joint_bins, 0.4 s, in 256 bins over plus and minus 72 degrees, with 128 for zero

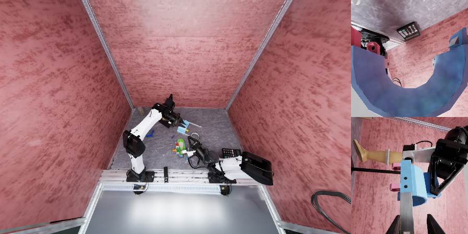R joints 63 74 8 79 25 -106, 213 -53 230, 78 59 21, -28 4 96, 29. L joints -30 105 108 -70 55 -97, 277 -12 293, -21 -82 -53, 86 -41 29, 14. Camera -130 52 873, 64 0 -77, 1 -100 1

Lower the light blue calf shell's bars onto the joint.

129 126 127 128 129 128 81 128 128 128 128 128 128 0
